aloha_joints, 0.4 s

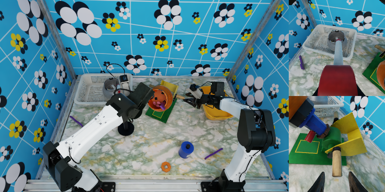R joints 0 109 70 -7 -48 -48, 466 -183 124, 47 75 -47, 88 -45 16, 41. L joints -43 84 88 -61 -49 -45, 331 168 295, 77 31 -55, 33 -94 -7, 39. Camera -126 86 876, 62 -2 -78, -1 -100 2
[-0.756, 1.462, 1.535, -1.067, -0.860, -0.792, 0.42, -0.006, 1.902, 1.225, -0.117, -0.845, -0.845, 0.45]

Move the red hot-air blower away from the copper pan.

[-0.745, 1.441, 1.568, -1.035, -0.887, -0.796, 0.00, -0.006, 1.902, 1.225, -0.117, -0.845, -0.845, 0.44]
